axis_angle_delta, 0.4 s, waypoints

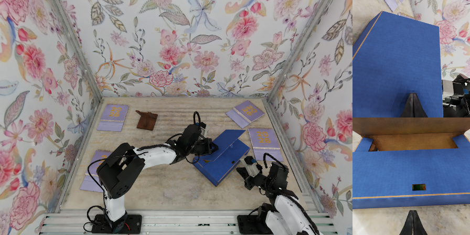R 220 -241 57, 66 55 -52, 64 -77 -1, 0. L 288 -125 149, 23 -87 -44, -31 -49 82, 0. Camera -136 65 878, 64 -1 -77, 0 -100 1

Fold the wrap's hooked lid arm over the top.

right position: 0.1 0.1 0.9; rotation: 0.33 -0.61 0.72 1.5
left position: -1.7 -1.5 -2.9; rotation: 0.59 0.59 0.55 1.0
